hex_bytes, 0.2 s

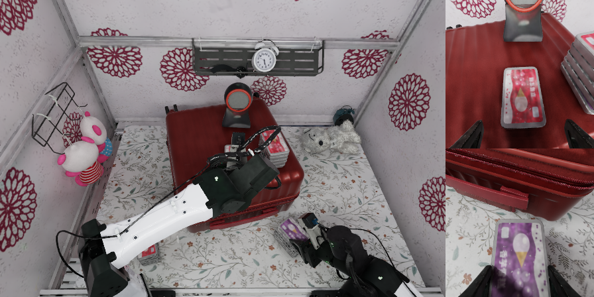R 250 780 292, -47 62 63, 80 -1 60, 60. L 43 578 416, 2 54 84, 100 1 -3, 86. Camera 879, 1 77 64, 100 -1 0

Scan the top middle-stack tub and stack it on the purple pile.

8007F57FD8008008007988008008008008008000C5
